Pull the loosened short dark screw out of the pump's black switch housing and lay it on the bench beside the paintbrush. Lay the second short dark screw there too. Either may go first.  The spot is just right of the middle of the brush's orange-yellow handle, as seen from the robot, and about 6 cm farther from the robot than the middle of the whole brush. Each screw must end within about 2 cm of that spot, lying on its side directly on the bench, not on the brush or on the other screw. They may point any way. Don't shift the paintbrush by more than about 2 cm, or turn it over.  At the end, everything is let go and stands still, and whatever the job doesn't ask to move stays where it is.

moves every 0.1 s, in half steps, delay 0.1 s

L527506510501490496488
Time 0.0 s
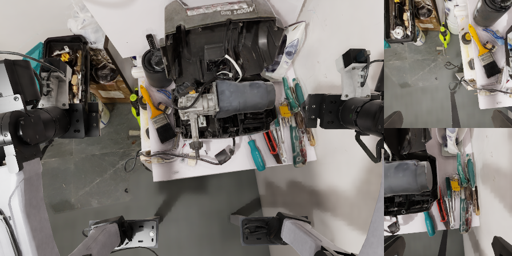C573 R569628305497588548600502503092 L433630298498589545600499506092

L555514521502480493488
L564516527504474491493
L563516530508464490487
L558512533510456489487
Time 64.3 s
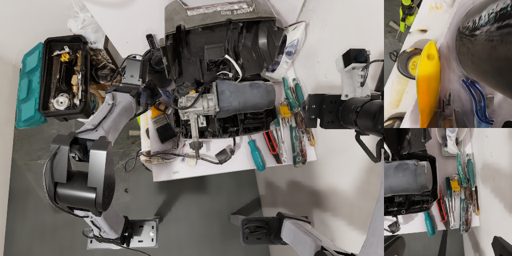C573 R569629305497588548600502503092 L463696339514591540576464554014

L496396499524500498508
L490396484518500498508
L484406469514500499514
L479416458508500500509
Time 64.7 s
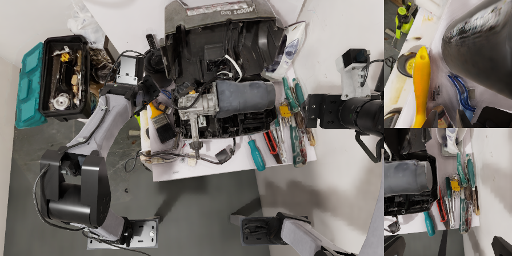C573 R569629305497588548600502503092 L463685339515587546576460551023

L487442464506500500505
L493464471
L497482480
L498488484
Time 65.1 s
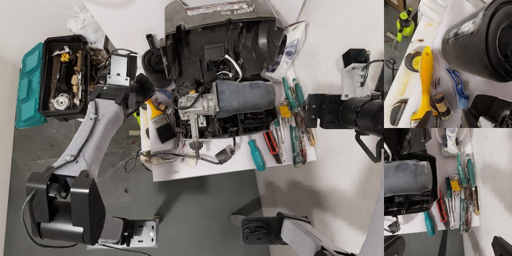C573 R569629305497588548600502503092 L461678336515586549576458550030

L499488486
L499486488
L499486488
L500488492
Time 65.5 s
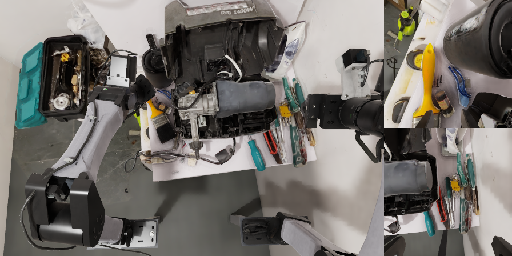C573 R569629305497588548600502503092 L461678335515586548576459550030

L499494496
hold
L500504500
hold
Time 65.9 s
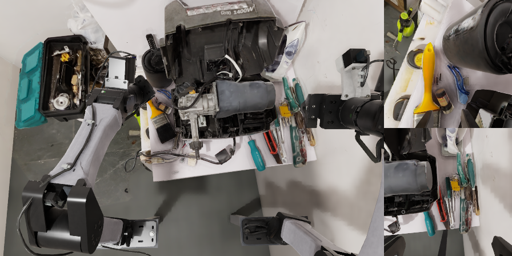C573 R569629305497588548600502503092 L461676334515586549576458550030

hold
hold
hold
hold
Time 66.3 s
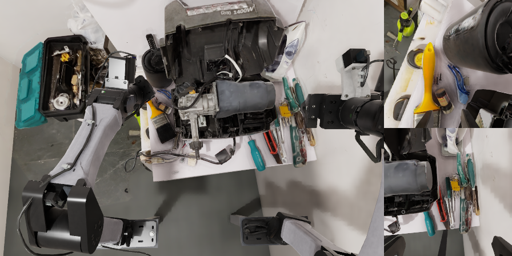C573 R569629305497588548600502503092 L461676334515586549576458550030

hold
hold
hold
hold
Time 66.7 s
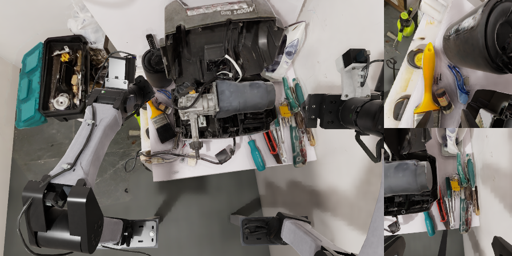C573 R569629305497588548600502503092 L461676334515586549576458550030

hold
hold
hold
hold
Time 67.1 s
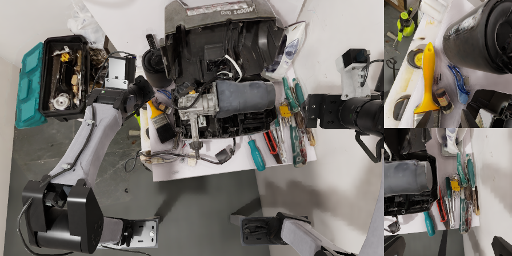C573 R569629305497588548600502503092 L461676334515586549576458550030

done
